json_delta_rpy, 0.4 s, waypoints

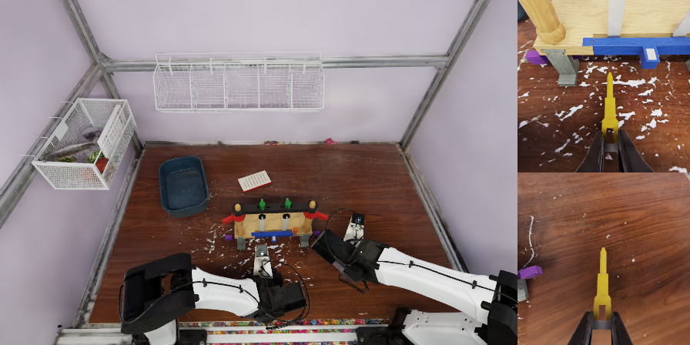R 225 -208 101, 60 -29 -74, -33 -94 10, 15. L 190 51 49, 79 3 -61, 4 -100 0, 15. Camera -121 63 886, 63 -1 -78, -1 -100 0

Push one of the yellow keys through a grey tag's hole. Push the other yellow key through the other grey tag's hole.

{"right": {"position": {"x": 2.2, "y": 2.5, "z": 4.7}, "rotation": {"roll": 0.5, "pitch": -0.8, "yaw": 0.5}, "grip": 0.00}, "left": {"position": {"x": 5.7, "y": -3.4, "z": 3.5}, "rotation": {"roll": 0.5, "pitch": -2.5, "yaw": -0.2}, "grip": 0.00}}
